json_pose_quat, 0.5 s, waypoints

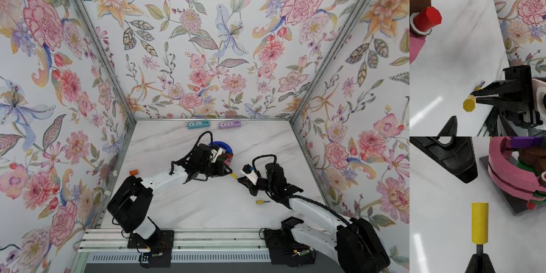R 234 -112 105, 40 75 -53, 87 -49 -3, 5. L 256 -43 157, 11 -86 -50, -30 -51 81, 36. Camera -128 70 892, 63 -1 -77, -1 -100 0
{"right": {"position": [0.234, -0.112, 0.105], "rotation": [0.255, -0.759, -0.435, -0.413], "gripper": 0.005}, "left": {"position": [0.256, -0.043, 0.157], "rotation": [0.484, 0.860, -0.106, 0.122], "gripper": 0.036}}

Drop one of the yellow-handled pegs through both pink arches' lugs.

{"right": {"position": [0.240, -0.111, 0.115], "rotation": [0.248, -0.750, -0.433, -0.434], "gripper": 0.000}, "left": {"position": [0.258, -0.047, 0.151], "rotation": [0.477, 0.864, -0.101, 0.124], "gripper": 0.035}}
